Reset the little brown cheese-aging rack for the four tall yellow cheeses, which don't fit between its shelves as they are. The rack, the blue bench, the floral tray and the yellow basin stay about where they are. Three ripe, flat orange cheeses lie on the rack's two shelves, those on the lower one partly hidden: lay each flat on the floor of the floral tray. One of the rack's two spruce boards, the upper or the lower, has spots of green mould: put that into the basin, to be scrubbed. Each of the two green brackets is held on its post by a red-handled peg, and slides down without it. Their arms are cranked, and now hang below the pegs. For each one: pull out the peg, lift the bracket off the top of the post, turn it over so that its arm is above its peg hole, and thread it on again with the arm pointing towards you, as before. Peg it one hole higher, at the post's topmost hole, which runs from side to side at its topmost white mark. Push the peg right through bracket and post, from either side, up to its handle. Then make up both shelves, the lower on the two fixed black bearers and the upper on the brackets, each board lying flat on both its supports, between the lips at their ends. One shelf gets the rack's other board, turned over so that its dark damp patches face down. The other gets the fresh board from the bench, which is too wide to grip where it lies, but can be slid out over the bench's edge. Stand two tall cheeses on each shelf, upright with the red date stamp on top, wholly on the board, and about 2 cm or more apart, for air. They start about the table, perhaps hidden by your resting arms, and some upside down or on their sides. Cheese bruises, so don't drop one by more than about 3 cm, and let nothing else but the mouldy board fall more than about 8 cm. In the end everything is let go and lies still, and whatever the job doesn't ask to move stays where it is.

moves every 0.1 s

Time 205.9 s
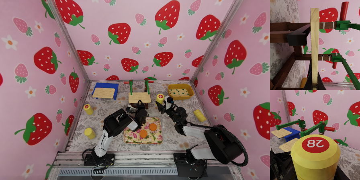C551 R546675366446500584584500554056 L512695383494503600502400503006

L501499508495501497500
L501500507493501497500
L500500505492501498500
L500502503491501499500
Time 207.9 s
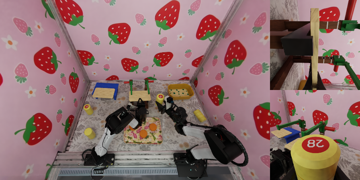C551 R546675366446500584584500554056 L513696388494502600498400501006

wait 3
L499501500501500500500
L498503500502500500500
L497503500503500500500
L497504500504500500500
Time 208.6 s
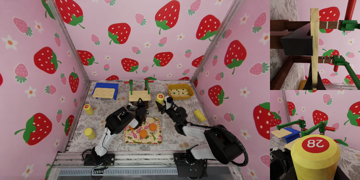C551 R546675366446500584584500554056 L513696388494501600499400501006

L497504500503500500500
L497503500
L497503500
L497503500
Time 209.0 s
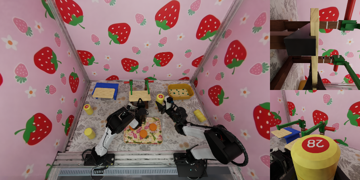C551 R546675366446500584584500554056 L513696388494499600499400499006

L497502500
L497502500
L497502500
L497502500
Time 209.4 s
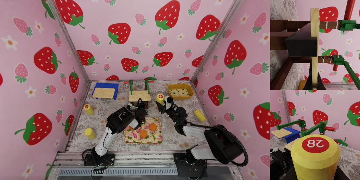C551 R546675366446500584584500554056 L513696388495498600499400498006

L498502500
L498502500
L498502501
L498502501
L499502500
L499502500
L499502500
L499502500
L499502500
L499502500
L499502500
L499502500
L499502500
L499502500
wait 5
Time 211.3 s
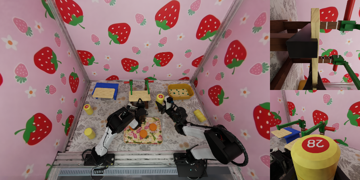C551 R546675366446500584584500554056 L513696388495498600498400498006

L500502500500500500534
L500501500500500500534
L502500500500500501519
L507497497
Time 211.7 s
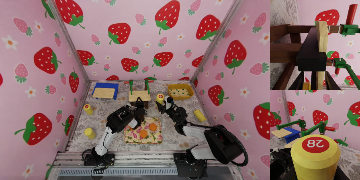C551 R546675366446500584584500554056 L510698389493499600499400499040

L508495497
L506495498
L505495498
L505495499
L503494496
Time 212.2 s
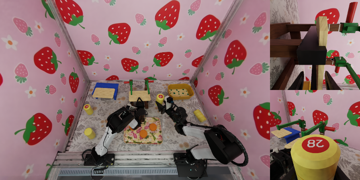C551 R546675366446500584584500554056 L511698388494499600499400499040

L501492492
L500491488
L498490484
L497487478
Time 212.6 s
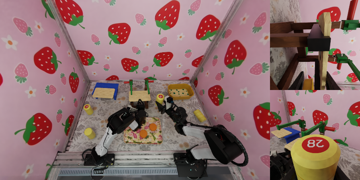C551 R546675366446500584584500554056 L512700385495501600502400501040

L498483475502499497500
L498476475501498498540
L497473477499497499540
R489501498 L491464485494496504536
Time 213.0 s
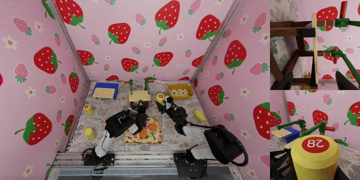C551 R545675366446500584584500554056 L514696377495502600504400502083

R478502496 L485460492489494509516
R465503495 L477461493486494513508
R462504498 L473468490485494515500
R465501503501505501490 L472478489484494515500
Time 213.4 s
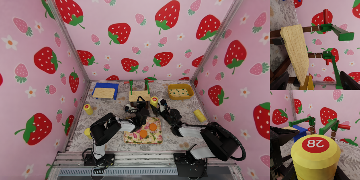C551 R533678361441503581581500559056 L510681374491511599512401512094

R467497507502506502490 L467483486485494515500
R468494509503507503490 L463483484485494515500
R467495510503507503490 L458480481486494514500
R479495510503506502490 L467484487491494510500
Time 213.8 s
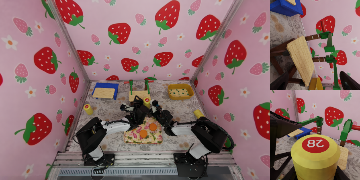C551 R520679361442502581581499558056 L501675369486522597524406525094

R480497512502506502490 L466484485492494509500
R478499513502506502490 L464485483492494510500
R470501514502505502490 L458480479491494510500
R477501509501503502490 L466478485495494506500
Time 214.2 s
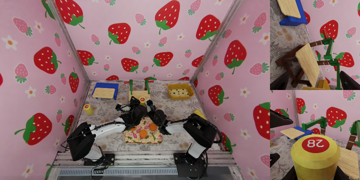C551 R512681363443501582582499557056 L493671364481528594532411533094

R483502509501503501490 L464479484495494506500
R486501511501504502490 L461483481494494508500
R481503512501504502490 L455482476493494509500
R484503508501503501490 L464482482496494506500
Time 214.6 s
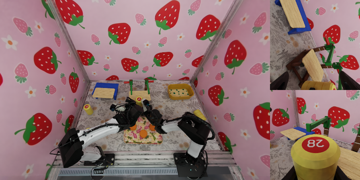C551 R507682365444501583583499556056 L486667359478532592537416539094

R489503506 L463482481496494506500
R493501506501503501490 L461486479495494508500
R492501507501503501490 L454485475495494509500
R493501506 L463484481497494506500
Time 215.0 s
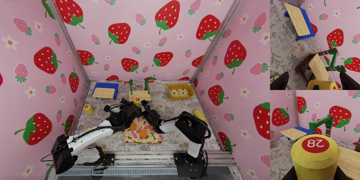C551 R504683365445501583583499555056 L476663352473536589542421544094

R495500505 L461489481496493508500
R497499505 L458496479494493510500
R498499506 L451499475493493512500
R498499505 L448504474492492513500
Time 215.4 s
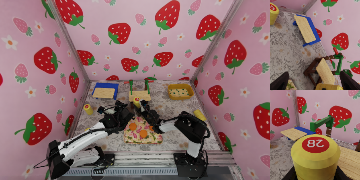C551 R503683365445501583583499555056 L466661347468539586546427550094

R498500505 L447513474490492515500
R499500504 L452521476489492517500
R499501502 L455526478488492517500
R500500501 L457527479488493517500
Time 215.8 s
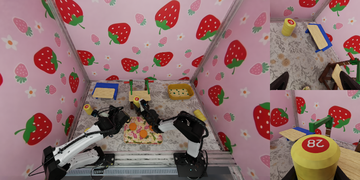C551 R503683366446500584584499554056 L456667342459543580551438559094

L460525481489493515500
L462525480488494515500
L463525478487494515500
L465524479488494514500
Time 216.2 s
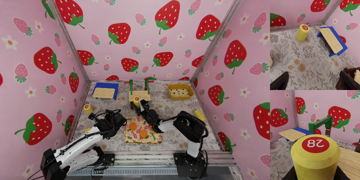C551 R503683366446500584584499554056 L446675337449546573554451569094

L464525476487494514500
L464525474486494514500
L467522475486495513500
L467521474485495512500
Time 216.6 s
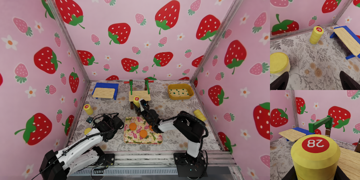C551 R503683366446500584584500554056 L436685331438548563555469578094

L469520474486495511500
L471519474486496510500
L478514479489497509500
L481511481490497508500
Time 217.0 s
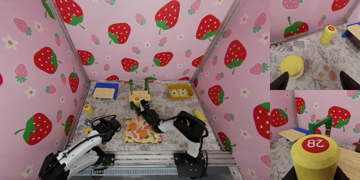C551 R503683366446500584584499554056 L430690325433549555554481582094

L483509482491497507500
L483509482491497507500
L484508483492497506500
L485507484492498505500
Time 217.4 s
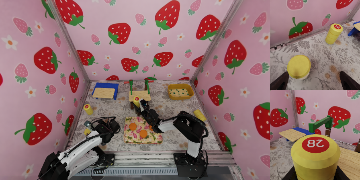C551 R503683366446500584584499554056 L427692323430549552553487584094

L487505486494498505500
L487504486494498505500
L487504486493498505500
L487505485493498505500
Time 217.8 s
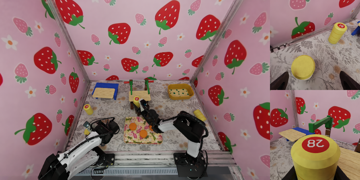C551 R503683366446500584584499554056 L425694321429550550552490585094

L488504487494498505500
L490503488495498504500
L491501490496498503500
L491501490496498503500
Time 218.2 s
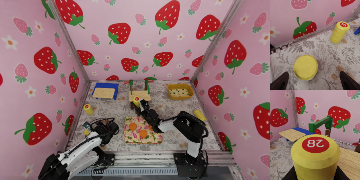C551 R503683366446500584584499554056 L425695320428550549552492585094

L492501491496498503500
L492501491496499503500
L493501492497499503500
L495500494
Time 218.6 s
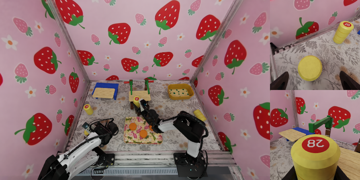C551 R503683366446500584584499554056 L423695318427550547551495586094

L498499497
L499499500
hold
hold
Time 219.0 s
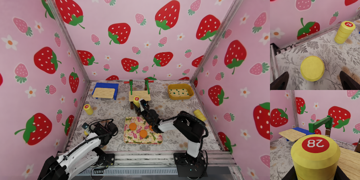C551 R503683366446500584584499554056 L422695317426549546551496586094

hold
hold
hold
hold
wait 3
